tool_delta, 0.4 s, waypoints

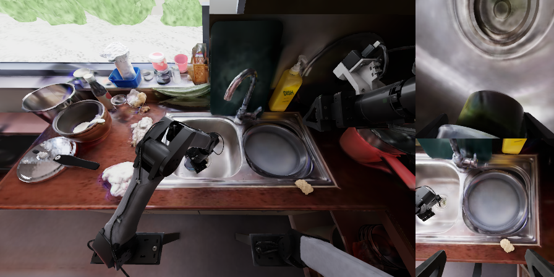R 288 246 220, -1 87 49, 100 -1 2, 92. L -87 694 295, -39 92 4, 58 27 -77, 83. Camera 760, 0 83 55, 100 0 0

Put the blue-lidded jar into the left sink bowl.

R500500500 L507512520498500500459
